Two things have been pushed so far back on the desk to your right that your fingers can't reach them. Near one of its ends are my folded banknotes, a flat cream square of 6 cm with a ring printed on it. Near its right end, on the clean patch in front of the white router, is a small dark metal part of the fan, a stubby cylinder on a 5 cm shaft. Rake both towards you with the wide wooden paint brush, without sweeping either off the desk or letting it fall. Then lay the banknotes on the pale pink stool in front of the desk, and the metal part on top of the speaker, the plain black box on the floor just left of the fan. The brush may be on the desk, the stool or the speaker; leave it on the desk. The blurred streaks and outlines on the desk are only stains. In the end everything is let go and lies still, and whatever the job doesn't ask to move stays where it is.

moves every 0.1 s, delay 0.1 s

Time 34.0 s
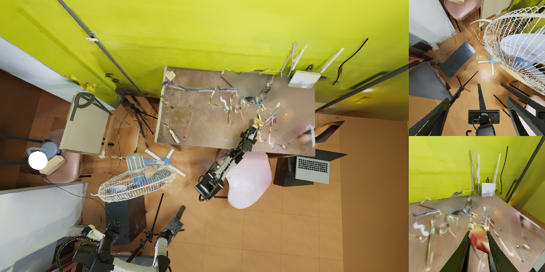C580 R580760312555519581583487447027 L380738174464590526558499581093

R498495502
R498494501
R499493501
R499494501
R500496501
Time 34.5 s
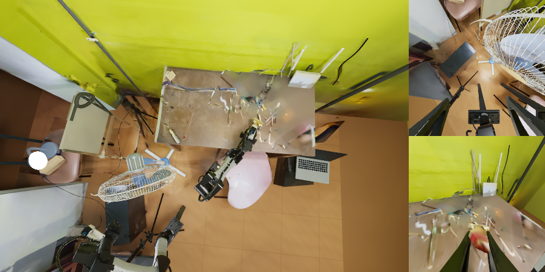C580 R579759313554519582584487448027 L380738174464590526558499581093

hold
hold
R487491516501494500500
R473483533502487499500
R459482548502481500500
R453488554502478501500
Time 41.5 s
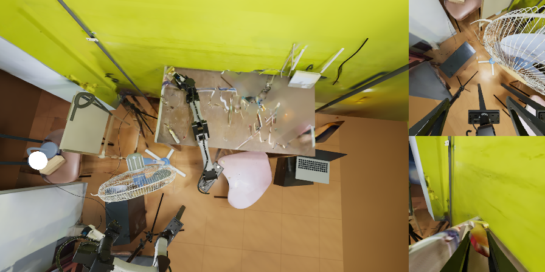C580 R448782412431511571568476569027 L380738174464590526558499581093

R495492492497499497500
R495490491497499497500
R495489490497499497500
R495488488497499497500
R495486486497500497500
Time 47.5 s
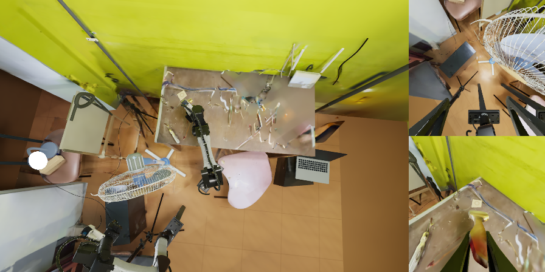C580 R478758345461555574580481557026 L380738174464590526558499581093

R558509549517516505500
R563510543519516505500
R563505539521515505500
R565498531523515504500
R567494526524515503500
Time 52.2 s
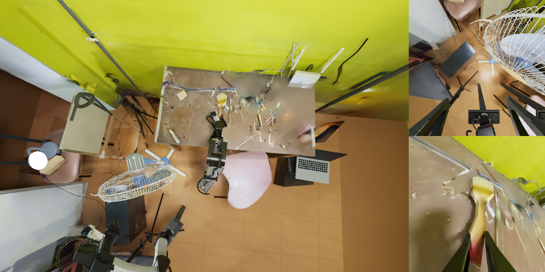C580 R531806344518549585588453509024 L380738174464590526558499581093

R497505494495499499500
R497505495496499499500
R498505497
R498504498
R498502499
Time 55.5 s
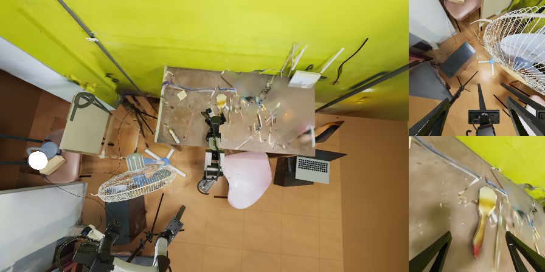C580 R521795346510558581587456520091 L380738174464590526558499581093

R448499545487493511500
R446509539483493511500
R448511533482495511500
R450509531483496510500
R452505529485497509500
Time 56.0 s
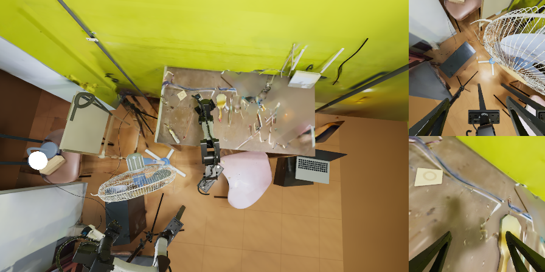C580 R500795366493570571588471537091 L380738174464590526558499581093

R453503527486498509500
R454501525488498508500
R455499524489499508500
R457497522491499508500
R458495520492500508500
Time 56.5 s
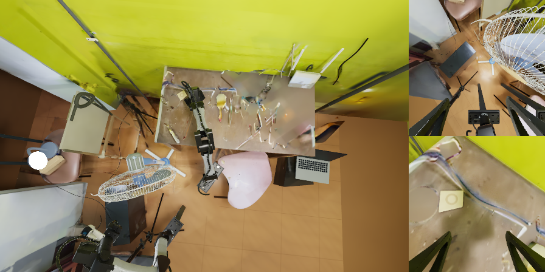C580 R480796378482579559587485546091 L380738174464590526558499581093

R461494517493500508500
R462495515494500507500
R468497511495500507500
R472499508496501506500
R480501504497501505500
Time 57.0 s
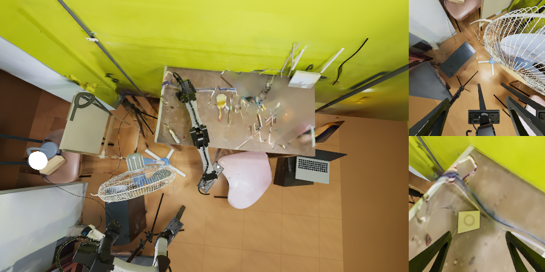C580 R464794386474580554587495549091 L380738174464590526558499581093

R485500504498501504500
R491498504499501503500
R495496505501502502500
R497495505
R498495505
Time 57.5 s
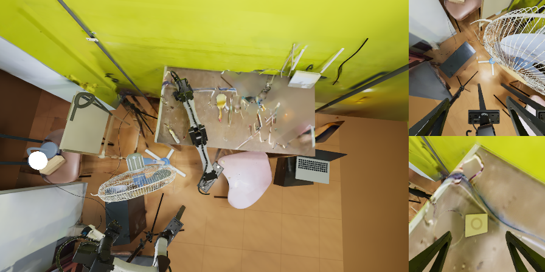C580 R460795386472582550587499549091 L380738174464590526558499581093

R498495505502501502500
R498494506503501502500
R498494506503501502500
R498495506503501501500
R498495506
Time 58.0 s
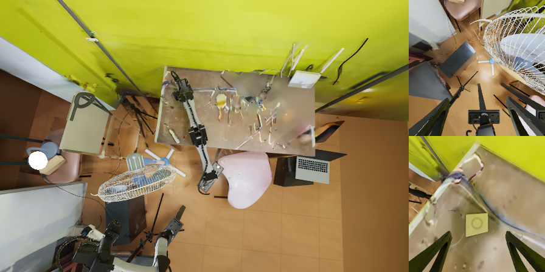C580 R460795386472582550587500549091 L380738174464590526558499581093

R498496505
R499499503
R500502501
R501503500
R501502500
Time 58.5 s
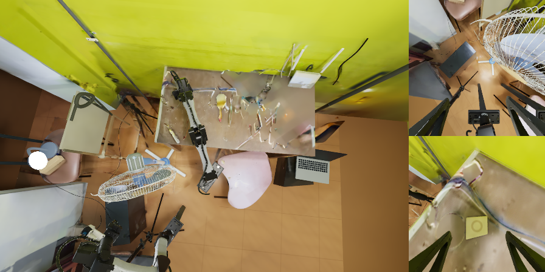C580 R459794387472580552588499548091 L380738174464590526558499581093

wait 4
R500510500
R499519500
R498534500
R498543500
R498538502
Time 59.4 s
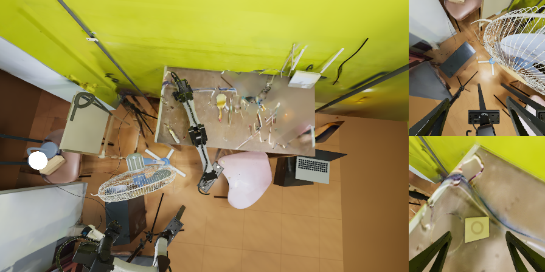C580 R459800387472581552587500549091 L380738174464590526558499581093

R498532503
R500526503
R500521503
R500514502
R500509501
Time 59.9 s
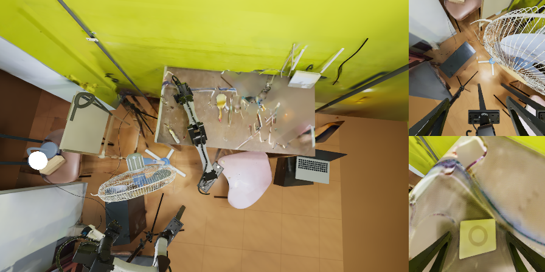C580 R458811388472581552587499549091 L380738174464590526558499581093

R501506499
R501505498
R501505498
R502506497
R501505497
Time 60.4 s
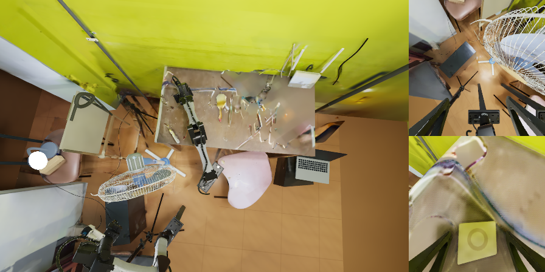C580 R458812388471580553587499549091 L380738174464590526558499581093

R501504497
R502504497
R502504496
R502504496
R502504496
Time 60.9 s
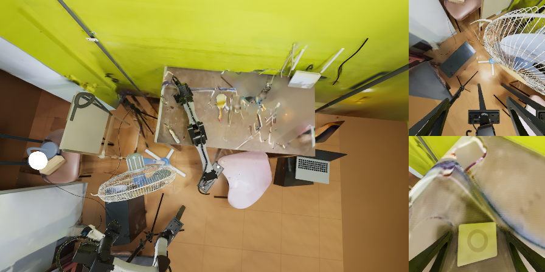C580 R458812389471579554588499548091 L380738174464590526558499581093

R502503496
R501503498499500500495
R500502500500500500495
R501501500500500500494
R502501500500500499494
R502501500500500499494
R502502500500500499494
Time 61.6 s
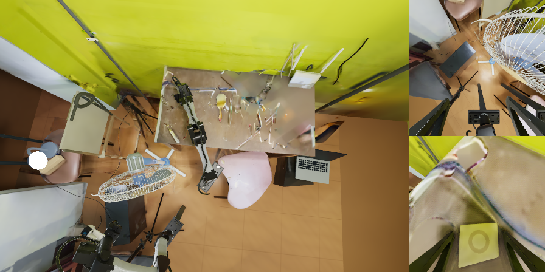C580 R457812389470579554587500549082 L380738174464590526558499581093

R503502500500501499494
R503502500500501499494
R503501499499501499494
R504501499499501499494
R504502499499501499494
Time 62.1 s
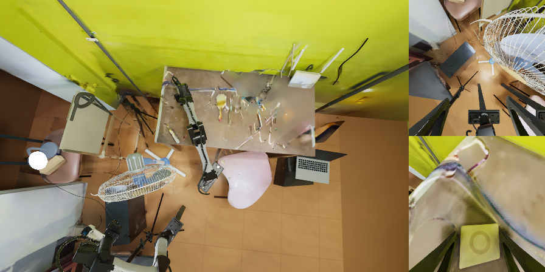C580 R457812389469578554587500549071 L380738174464590526558499581093

R505501500499501499494
R505502500499501499494
R505502500499501499494
R504501500499501499494
R503502499499500499494
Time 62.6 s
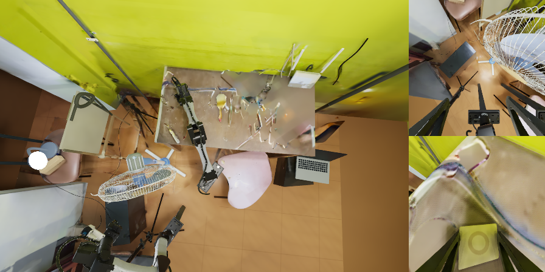C580 R456812389469578554587500549062 L380738174464590526558499581093

R503501499499500499495
R503501500500500499495
R503500500500500499507
R502501500
R502500500
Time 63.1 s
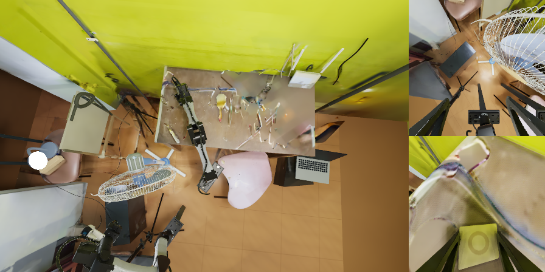C580 R456812389469578554587500549062 L380738174464590526558499581093

R502501500
R502501500
R502500500
R502501500
hold
R502500500
R503487499
R505474498
R516463491497500498500
R524453486496498498500
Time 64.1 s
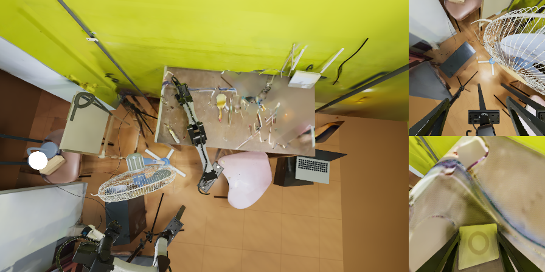C580 R458812387472581552587499549062 L380738174464590526558499581093

R537449478495496497500
R544446473496494498500
R547448469497492500500
R547452469498492502500
R547460470498492504500
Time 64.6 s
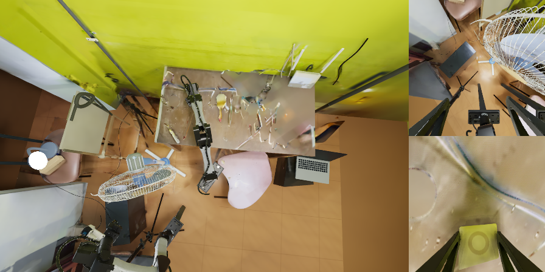C580 R482806373484592535587496549062 L380738174464590526558499581093

R545466469498492506500
R543470468499493508500
R542471468500494509500
R541470469502495510500
R541470471504496510500
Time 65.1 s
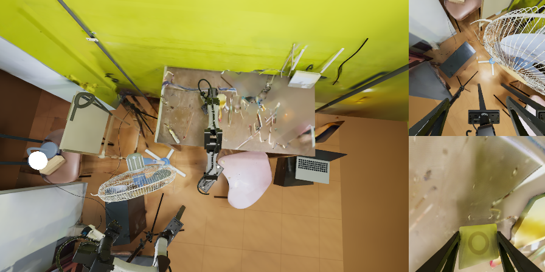C580 R510804354486597518586503551062 L380738174464590526558499581093

R541472470505497511500
R540473469505498511500
R540475469507500511500
R539476468508501511500
R538476466509502511500
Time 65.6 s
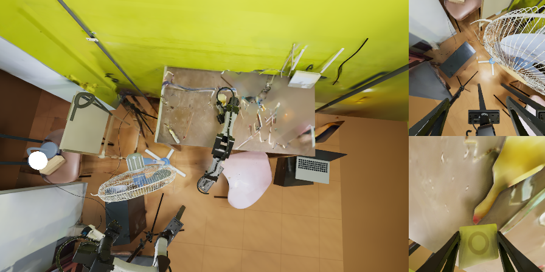C580 R535802334481598509588513546062 L380738174464590526558499581093

R539476466511503510500
R538477465512504510500
R538478464513505509500
R537479463515506508500
R536481462516506506500
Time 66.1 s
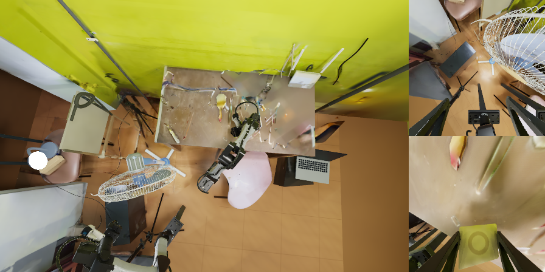C580 R557800310474596509591522534062 L380738174464590526558499581093

R535482461518507504500
R536484462519507502500
R537487461520507501500
R539490462520507499500
R540497463521506496500
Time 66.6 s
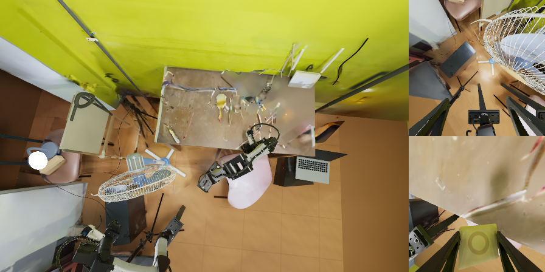C580 R574801283471594520595525521062 L380738174464590526558499581093

R541503464521505494500
R543516468522503493500
R548527472522502491500
R550540481522499489500
R553545488521497486500
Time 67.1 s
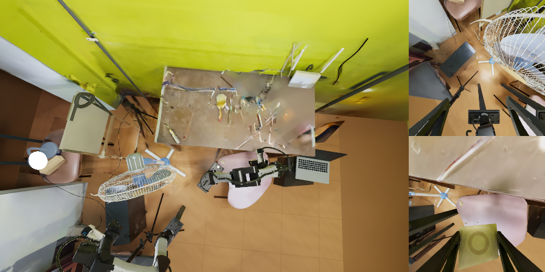C580 R587809259473590534596524513062 L380738174464590526558499581093

R555551499521494483500
R554555507521493482500
R546560515521492482500
R540563520520492483500
R533559524518493484500
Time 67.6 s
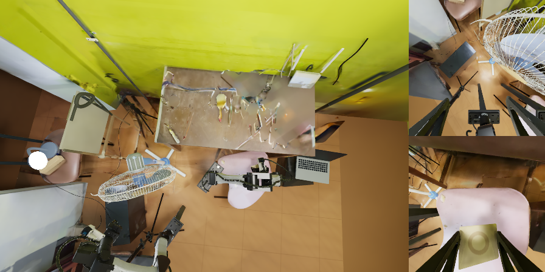C580 R597837251474586545596517523062 L380738174464590526558499581093

R530555525517495485500
R528545523515497486500
R528539522513499487500
R527530520511501489500
R526524519510502490500
